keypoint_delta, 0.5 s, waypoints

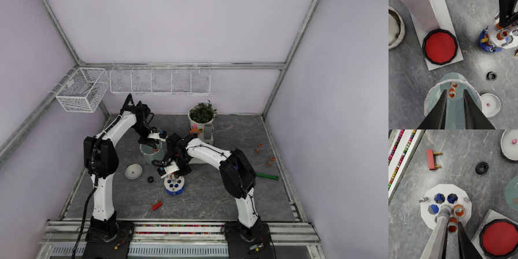R -86 791 368, -32 93 -18, -49 0 87, 19. L -205 751 523, 41 91 -10, -27 1 -96, 27. Camera 886, 0 77 64, 100 0 0

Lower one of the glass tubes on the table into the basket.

R499506501492499513510500480 L500500500501499504499500496
